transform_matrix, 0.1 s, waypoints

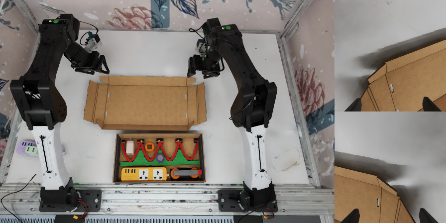R 468 -143 70, 0 28 -96, 9 -96 -28, 70. L 470 244 87, 2 -38 -93, -20 -91 37, 71. Camera -12 -4 847, 38 -2 -92, 0 -100 2
right matrix: 0.996 0.090 -0.002 0.468 0.087 -0.955 0.282 -0.143 0.024 -0.281 -0.959 0.070; gripper: 0.070
left matrix: 0.979 -0.203 0.017 0.470 -0.182 -0.909 -0.376 0.244 0.092 0.365 -0.926 0.087; gripper: 0.071

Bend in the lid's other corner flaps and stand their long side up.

right matrix: 0.977 0.212 -0.013 0.471 0.202 -0.910 0.363 -0.129 0.066 -0.357 -0.932 0.072; gripper: 0.071
left matrix: 0.977 -0.211 -0.016 0.470 -0.202 -0.908 -0.367 0.247 0.063 0.362 -0.930 0.070
